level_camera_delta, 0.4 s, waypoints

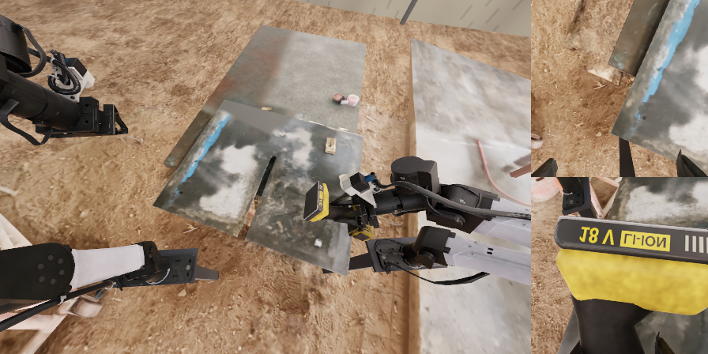R 204 487 168, -85 53 -1, 12 21 97, 44. L -361 332 302, -3 90 42, 100 -1 9, 82. Camera 648, 2 87 49, 100 -2 0

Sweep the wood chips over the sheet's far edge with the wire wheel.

R498500503502503501456 L500500500500500500501
